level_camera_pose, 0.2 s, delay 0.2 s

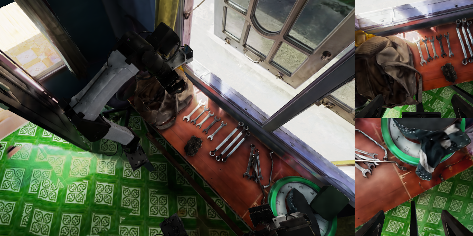R 300 683 -81, 41 91 11, 28 -1 -96, 79. L -11 549 399, 39 89 22, 53 -2 -85, 95. Camera 851, 0 91 41, 100 0 0
R575671230541591511528499404079 L497637350539589522553498415095

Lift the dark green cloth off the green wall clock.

R589690228553585500500500400078
